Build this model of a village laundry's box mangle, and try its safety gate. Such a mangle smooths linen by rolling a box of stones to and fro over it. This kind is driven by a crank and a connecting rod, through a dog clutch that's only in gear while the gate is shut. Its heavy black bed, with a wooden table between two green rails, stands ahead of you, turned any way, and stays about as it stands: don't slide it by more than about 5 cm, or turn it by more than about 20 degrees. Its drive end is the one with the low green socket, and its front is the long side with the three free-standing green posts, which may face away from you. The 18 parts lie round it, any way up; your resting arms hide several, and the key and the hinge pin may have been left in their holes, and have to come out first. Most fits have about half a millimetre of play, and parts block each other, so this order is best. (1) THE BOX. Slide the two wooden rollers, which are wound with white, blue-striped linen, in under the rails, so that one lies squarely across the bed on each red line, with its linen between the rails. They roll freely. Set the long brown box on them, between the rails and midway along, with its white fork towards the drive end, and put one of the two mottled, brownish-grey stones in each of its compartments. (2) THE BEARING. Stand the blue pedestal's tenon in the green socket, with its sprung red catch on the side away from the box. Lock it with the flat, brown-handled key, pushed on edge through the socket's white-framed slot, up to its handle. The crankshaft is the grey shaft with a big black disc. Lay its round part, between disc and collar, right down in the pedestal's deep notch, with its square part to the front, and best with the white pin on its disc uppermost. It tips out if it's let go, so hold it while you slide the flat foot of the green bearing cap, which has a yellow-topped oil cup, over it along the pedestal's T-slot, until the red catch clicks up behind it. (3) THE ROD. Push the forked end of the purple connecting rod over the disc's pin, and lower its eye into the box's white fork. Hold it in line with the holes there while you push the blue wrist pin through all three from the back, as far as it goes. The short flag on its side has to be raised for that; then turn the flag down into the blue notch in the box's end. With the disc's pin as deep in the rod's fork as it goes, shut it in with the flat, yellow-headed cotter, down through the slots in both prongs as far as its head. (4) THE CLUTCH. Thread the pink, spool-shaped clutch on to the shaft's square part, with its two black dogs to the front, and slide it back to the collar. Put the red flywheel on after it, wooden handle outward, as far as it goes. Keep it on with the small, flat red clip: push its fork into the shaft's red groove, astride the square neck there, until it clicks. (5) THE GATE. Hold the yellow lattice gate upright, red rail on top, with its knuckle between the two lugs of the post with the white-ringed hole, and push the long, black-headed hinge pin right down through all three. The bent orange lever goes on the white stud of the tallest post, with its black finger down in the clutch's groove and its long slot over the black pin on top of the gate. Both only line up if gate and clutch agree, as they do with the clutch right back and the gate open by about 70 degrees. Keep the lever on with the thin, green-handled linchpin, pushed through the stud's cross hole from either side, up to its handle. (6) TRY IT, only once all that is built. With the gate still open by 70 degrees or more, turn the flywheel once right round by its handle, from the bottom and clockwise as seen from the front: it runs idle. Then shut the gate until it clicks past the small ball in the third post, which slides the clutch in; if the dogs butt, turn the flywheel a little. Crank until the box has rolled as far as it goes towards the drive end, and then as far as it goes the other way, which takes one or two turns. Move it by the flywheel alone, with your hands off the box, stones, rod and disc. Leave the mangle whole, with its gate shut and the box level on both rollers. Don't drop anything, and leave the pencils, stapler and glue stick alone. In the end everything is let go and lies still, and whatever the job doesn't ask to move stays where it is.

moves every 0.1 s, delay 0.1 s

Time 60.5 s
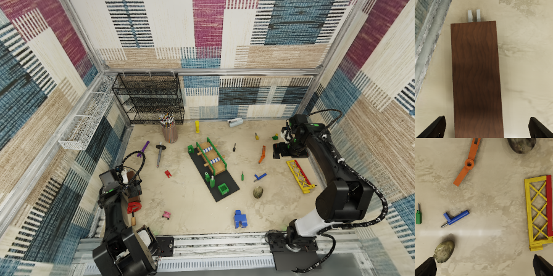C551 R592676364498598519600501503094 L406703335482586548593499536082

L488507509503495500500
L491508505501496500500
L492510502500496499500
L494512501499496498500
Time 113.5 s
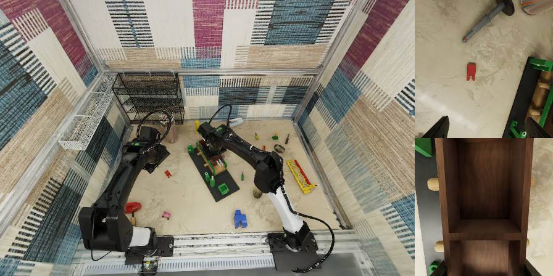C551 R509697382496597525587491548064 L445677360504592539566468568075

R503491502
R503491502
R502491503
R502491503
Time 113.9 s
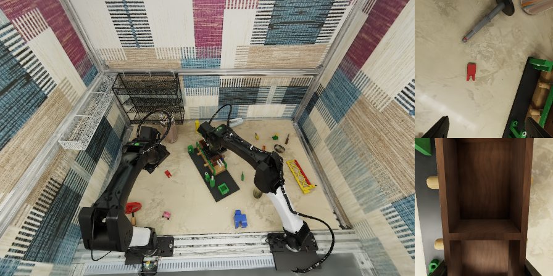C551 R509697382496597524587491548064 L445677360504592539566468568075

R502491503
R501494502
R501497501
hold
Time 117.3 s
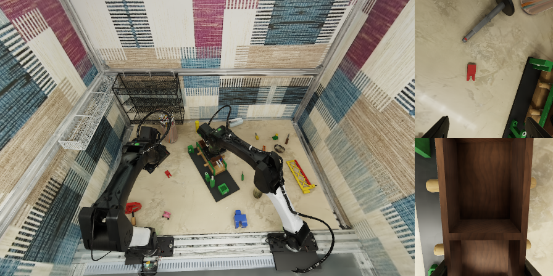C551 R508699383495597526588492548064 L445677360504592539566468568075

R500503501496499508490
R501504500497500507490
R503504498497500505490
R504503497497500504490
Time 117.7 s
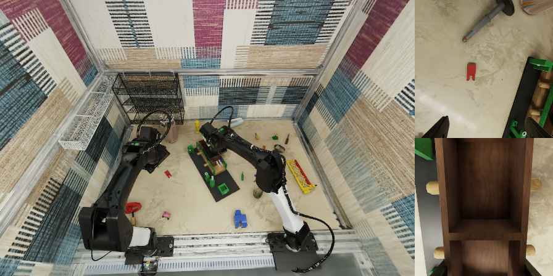C551 R508700383490597524588497548064 L445677360504592539566468568075

R504502496497500502490
R504502496497500502490
R504502496497500501490
R504502496497500501490
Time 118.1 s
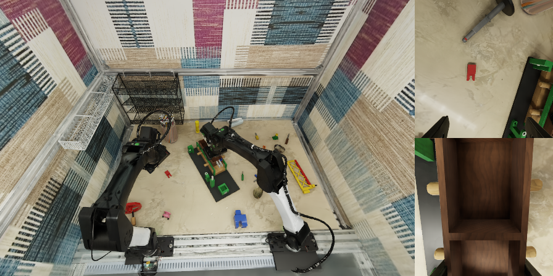C551 R508701384489596524588498548064 L445677360504592539566468568075

R504502496497500501490
R504502496
R504502496
R504501496
R503501496
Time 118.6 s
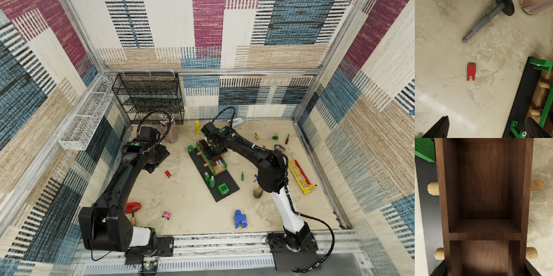C551 R508701384487596523588501547064 L445677360504592539566468568075

R503501496
R503501496
R503501496
R503501497
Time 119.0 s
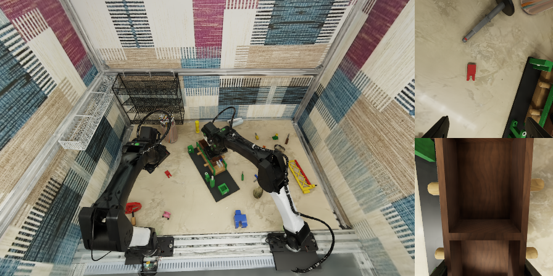C551 R508701383487597523588501547064 L445677360504592539566468568075

R502501498
R502502499
R501502500
hold
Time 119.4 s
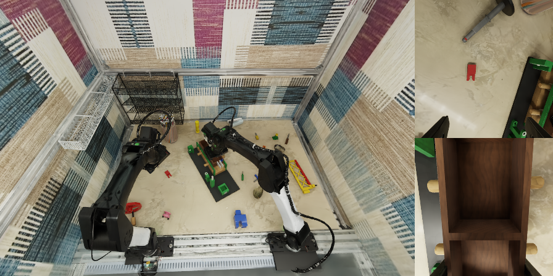C551 R509700383487597521588501548064 L445677360504592539566468568075

R501502500
hold
hold
hold
hold
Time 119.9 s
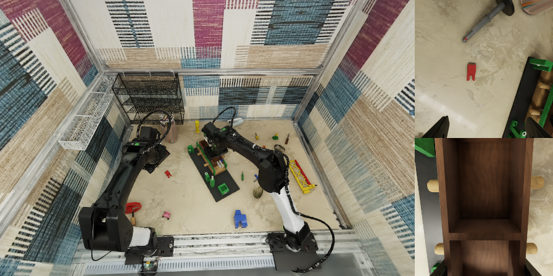C551 R509700383487597521588501548064 L445677360504592539566468568075

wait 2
R500502502
R499502504499500499490
R498502507
R496501510
R496503511
R494503513
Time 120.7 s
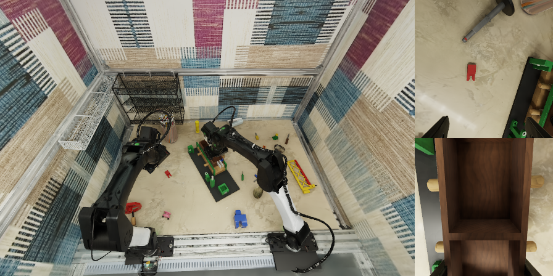C551 R509700383489597520588501548064 L445677360504592539566468568075

R494502514
R492502516502500502490
R493502515503500502490
R494502512503500502490
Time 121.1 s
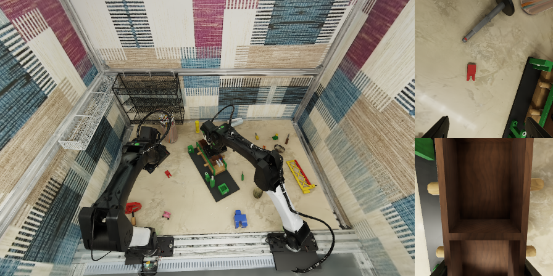C551 R508700384489597519588501547064 L445677360504592539566468568075

R495502511503500502490
R495502511503500502490
R495502511503500502490
R495502511503500502490
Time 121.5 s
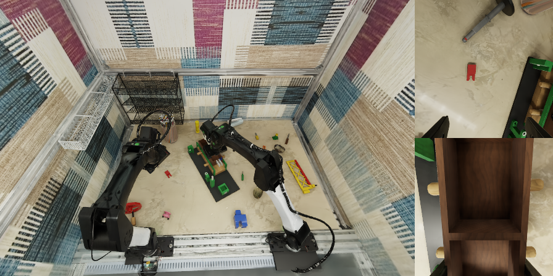C551 R508700384489597519588501548064 L445677360504592539566468568075

R495502511
R496502509
R497501506
R499500503
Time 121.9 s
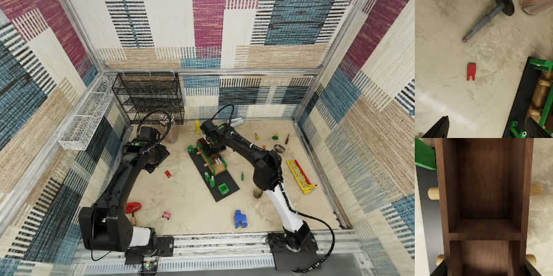C551 R507701387487597522588501548064 L445677360504592539566468568075

hold
hold
hold
hold
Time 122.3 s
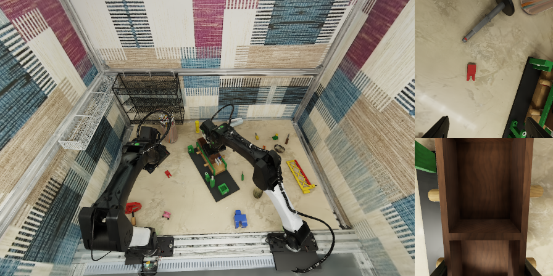C551 R506701387487597522588501548064 L445677360504592539566468568075

R501500499499500499514
R501500499499500499514
R501500499499500499513
R499501497
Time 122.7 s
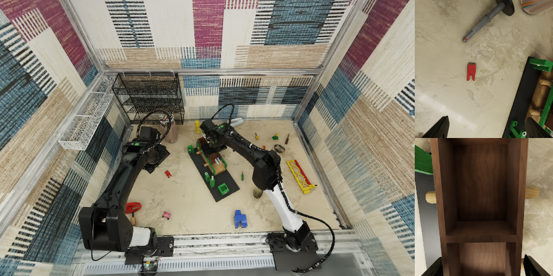C551 R507700388488597523588500547076 L445677360504592539566468568075

R497501495
R496501496
R499494494
R503487492498500500500
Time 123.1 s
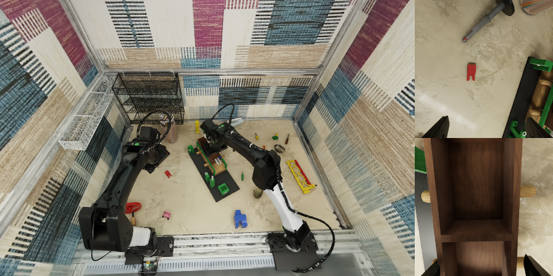C551 R508700388489597522588500547076 L445677360504592539566468568075

R501480492499500501500
R499472493501499502500
R498476495502499503500
R498482495
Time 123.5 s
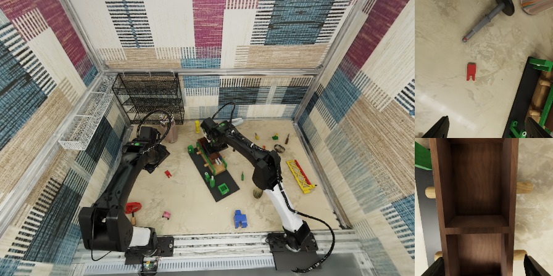C551 R508697387489597521588500547076 L445677360504592539566468568075

R498485496
R498485496
R498485496
R498485495
R498486496
R497488497
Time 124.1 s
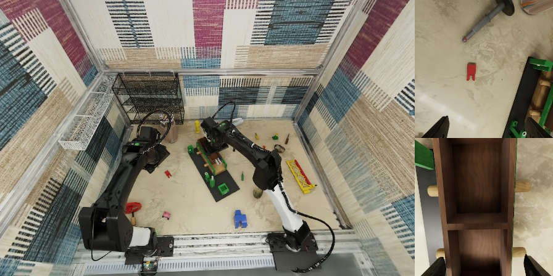C551 R509695386488597522588500547076 L445677360504592539566468568075

R497493499
R498499499
R499502500
R499503500
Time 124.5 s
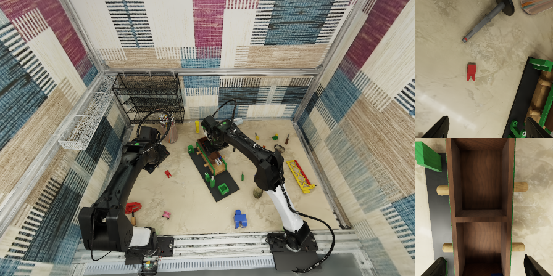C551 R508693386487596523588501547076 L445677360504592539566468568075

R500503501
R500502501
R500502501
R500502501
R500502501
R500502501
R500502501
R510494502499498499486
R521485503498495498486
R533483508499493498492
R543484513500493499500
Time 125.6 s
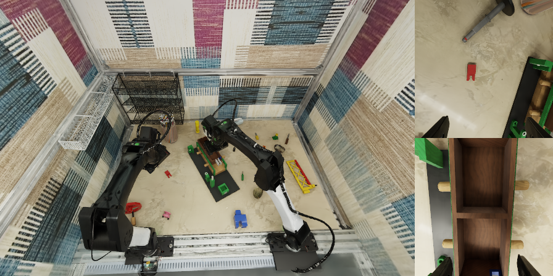C551 R510691386487597521586501551063 L445677360504592539566468568075

R547486515501493499500
R546487513501493500500
R541488511503492501500
R541491509502491501500
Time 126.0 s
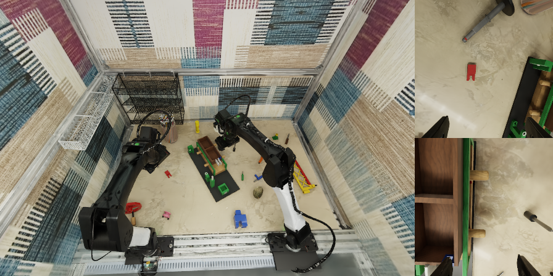C551 R525690390488598519585500553063 L445677360504592539566468568075

R527492506502493501500
R528492507503493502500
R532495505502493502500
R539497502501492501500
